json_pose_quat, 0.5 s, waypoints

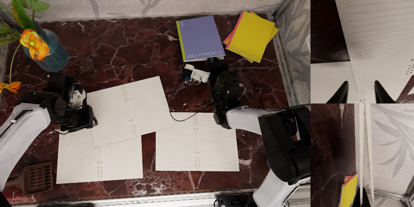R 510 -230 87, 97 -1 -22, 22 1 97, 2. L 298 214 50, -3 -25 -97, 11 -96 24, 41. Camera 154 8 758, 27 -3 -96, -6 -100 2
{"right": {"position": [0.510, -0.230, 0.087], "rotation": [0.446, 0.552, 0.555, 0.435], "gripper": 0.002}, "left": {"position": [0.298, 0.214, 0.050], "rotation": [0.124, 0.991, 0.054, -0.024], "gripper": 0.041}}

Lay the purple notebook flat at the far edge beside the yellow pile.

{"right": {"position": [0.511, -0.232, 0.081], "rotation": [0.441, 0.557, 0.557, 0.430], "gripper": 0.000}, "left": {"position": [0.310, 0.213, 0.044], "rotation": [0.132, 0.990, 0.040, -0.002]}}
